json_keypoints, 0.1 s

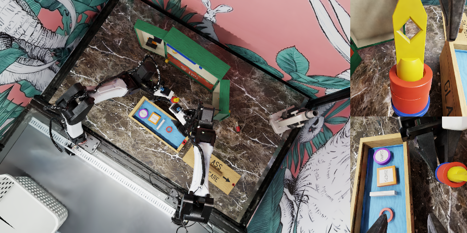R 314 -54 154, 1 71 -71, 98 -13 -12, 43. L 376 16 100, 9 -90 -43, -100 -9 0, 15. Camera 203 -116 1229, 10 7 -99, 53 -85 0
{"right": {"points": [312.6, -138.4, 239.2, 282.7, -49.6, 158.0, 344.6, -57.8, 150.5]}, "left": {"points": [365.6, 124.1, 151.3, 358.6, 14.4, 100.2, 393.1, 17.6, 100.1]}}

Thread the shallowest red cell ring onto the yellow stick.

{"right": {"points": [281.5, -132.2, 225.9, 258.0, -49.8, 136.1, 320.5, -60.2, 132.6]}, "left": {"points": [365.6, 124.1, 151.4, 365.8, 15.0, 100.3, 385.7, 16.9, 100.3]}}
